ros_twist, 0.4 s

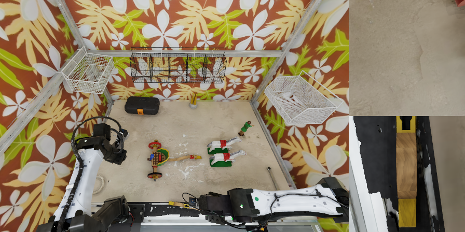R 12 -83 66, 4 25 -97, 99 -16 0, 41. L 221 324 140, 24 -9 -97, -35 -94 0, 32. Camera -50 65 799, 63 0 -78, 0 -100 0

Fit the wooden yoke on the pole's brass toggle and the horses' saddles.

right_twist: {linear: {x: 0.004, y: 0.038, z: -0.025}, angular: {x: 0.07, y: -0.02, z: -0.01}}
right_gripper: {position: 0.041}
left_twist: {linear: {x: 0.000, y: 0.000, z: 0.000}, angular: {x: 0.00, y: 0.00, z: 0.00}}
left_gripper: {position: 0.032}
